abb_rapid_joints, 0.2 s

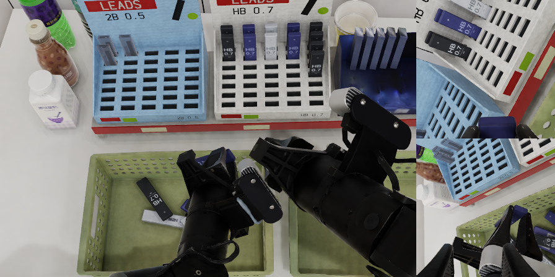R joints 63 79 -87 -25 55 89, 250 0 335, 62 49 -62, -10 -73 -67, 25. L joints -67 87 -48 84 55 -57, 313 81 168, 89 -2 -45, -40 -50 -77, 19. Camera -3 -3 879, 44 14 -89, 10 -99 -10
T_ROB_R: MoveAbsJ [62.6,78.9,-86.7,-25.5,54.9,88.5], vmax, fine, tool0;
T_ROB_R: g_MoveTo 25.0;
T_ROB_L: MoveAbsJ [-66.5,87.2,-47.8,83.8,54.6,-56.9], vmax, fine, tool0;
T_ROB_L: g_MoveTo 19.0;

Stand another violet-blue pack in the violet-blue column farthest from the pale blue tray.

T_ROB_R: MoveAbsJ [64.1,77.9,-86.0,-27.0,53.3,90.2], vmax, fine, tool0;
T_ROB_R: g_MoveTo 24.6;
T_ROB_L: MoveAbsJ [-67.1,86.6,-47.8,85.2,55.5,-21.4], vmax, fine, tool0;
T_ROB_L: g_MoveTo 12.3;
